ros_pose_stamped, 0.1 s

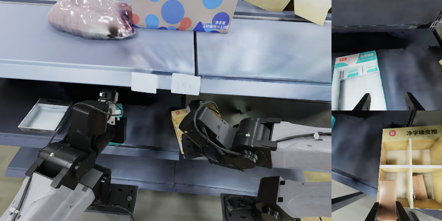R 162 -22 95, 56 28 -78, 34 -94 -10, 23. L 201 211 113, 83 -4 -55, -5 -100 0, 49. Camera -125 41 574, 64 3 -77, 8 -100 2
right_pose: {position: {x: 0.1618, y: -0.0217, z: 0.0951}, orientation: {x: -0.931, y: -0.146, z: -0.318, w: 0.102}}
right_gripper: {position: 0.0229}
left_pose: {position: {x: 0.2014, y: 0.2106, z: 0.1126}, orientation: {x: 0.880, y: -0.021, z: 0.474, w: 0.012}}
left_gripper: {position: 0.0491}

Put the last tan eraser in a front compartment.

right_pose: {position: {x: 0.1710, y: -0.0249, z: 0.1038}, orientation: {x: -0.926, y: -0.125, z: -0.346, w: 0.090}}
right_gripper: {position: 0.0173}
left_pose: {position: {x: 0.2015, y: 0.2105, z: 0.1128}, orientation: {x: 0.880, y: -0.021, z: 0.474, w: 0.012}}
left_gripper: {position: 0.0501}
